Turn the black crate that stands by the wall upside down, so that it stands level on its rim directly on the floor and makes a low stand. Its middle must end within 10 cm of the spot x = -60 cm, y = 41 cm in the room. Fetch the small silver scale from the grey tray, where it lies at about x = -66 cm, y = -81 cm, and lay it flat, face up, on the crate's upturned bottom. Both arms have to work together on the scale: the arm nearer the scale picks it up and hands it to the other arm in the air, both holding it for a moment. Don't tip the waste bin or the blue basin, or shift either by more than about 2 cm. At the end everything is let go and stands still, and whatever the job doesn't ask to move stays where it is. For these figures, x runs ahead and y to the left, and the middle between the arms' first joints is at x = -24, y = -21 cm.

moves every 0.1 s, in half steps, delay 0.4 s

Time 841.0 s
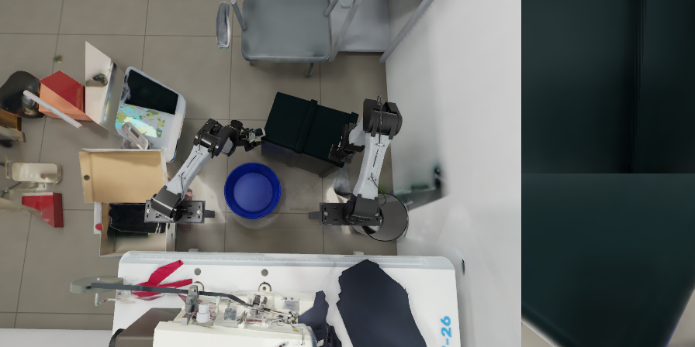C581 R503835350581555521525500403041 L588820322500600498594500466000

R598386507520536468500 L490510494
R598386507520536468500 L490510494
R598386507520536468500 L490510494
R598386507520536468500 L490510494
R598386507520536468500 L490510494
R598386507520536468500 L490510494
R598386507520536468500 L490510494
R500500500500500500500 L500500500500500500500
hold
R506494500
R506494500
R506494500502502498526 L500488500
R506494500502502498526 L500476500
R496494504502502498513 L504468506
R484494506 L510462506
R458492510500500500500 L520460538500498498500
R434490512 L528460570506496500500
R414486521502496500500 L535464594512496500500
R410474539506494500500 L539466598514496500500
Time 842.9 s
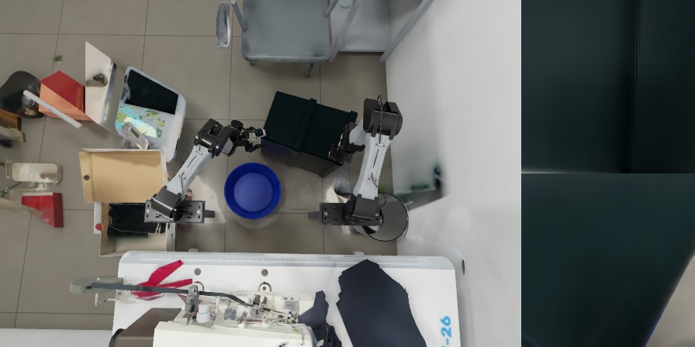C581 R504835350581555521525500403066 L587819323498600499594502466000

R416466545508496500500 L535468590510496500500
R444462546510498498500 L528472564508496498500
R444462548512500498500 L526476556506498498500
R434468542510500500500 L524480546502498500500
R418468541510498500500 L528482554
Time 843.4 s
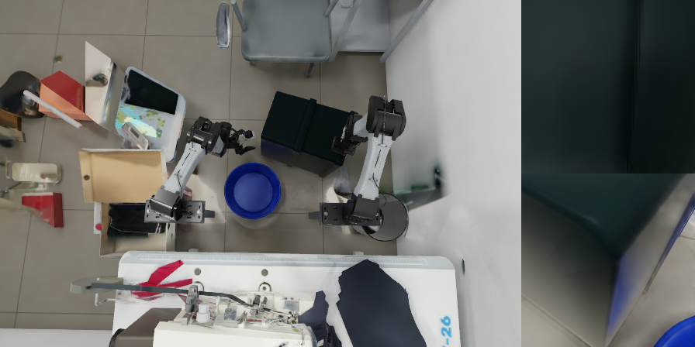C581 R489838347580557519527495404066 L590817332494600497594504468000

R434468542512498500500 L524488542504498500500
R444468540512500500500 L518494524
R450468536512500500500 L514500508
R448468536512500500500 L514500508
R448470538510498500500 L516496512
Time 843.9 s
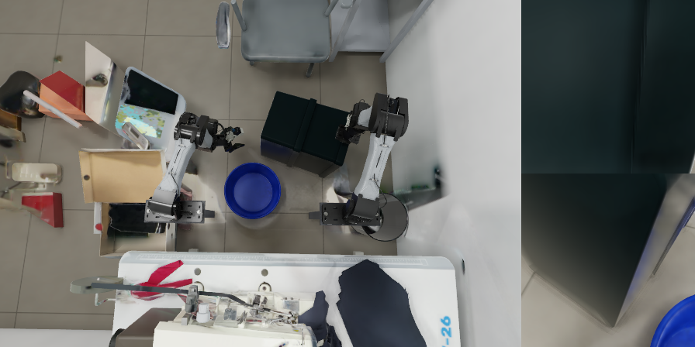C581 R476836350579557521529495404066 L594813345492600501595508469000

R458472536510498500500 L516496510498498498500
R466472536510500500500 L514498504
R478472536510500500500 L512498498
R484470538512498500500 L510498492
R488470538510498500500 L510498492
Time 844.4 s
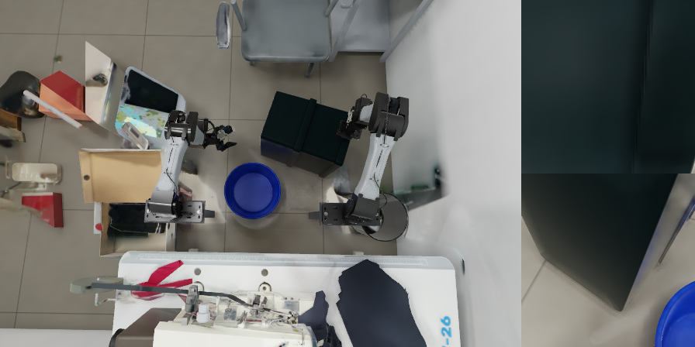C581 R467835352579558521530495405066 L595813349491600501595509470000

R488472538510498500500 L510498492
R486472536510498500500 L510498492
R488472536508498500500 L510498494
R490476530506498500500 L508498498
R494486516 L506498500
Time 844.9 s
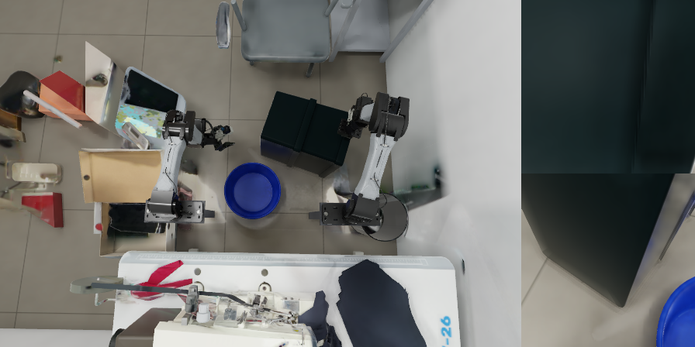C581 R465835352579558521529496404066 L596813350491600501595509471000

L504498500
R498504494 L504498502
R498506494
R498504494
R500504496
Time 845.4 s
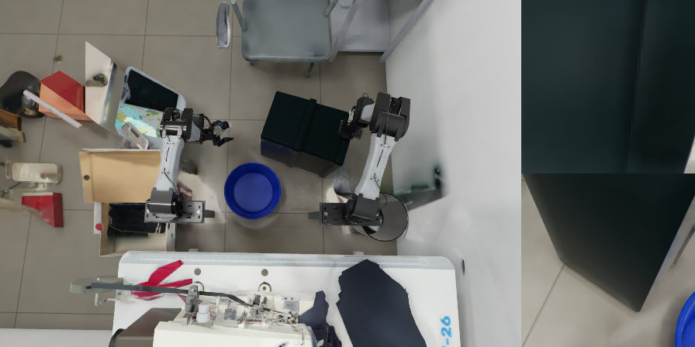C581 R464831357579557524530500404066 L596813349491600500595509470000

R500504496
R500504496
R500504496
R500504496
R500504496
R500504496 L516498494502504502500
R500504496 L530498486502508506500
R500504496 L552500470500508506500
R500504496 L562500460500504504500
R500504496 L556506458
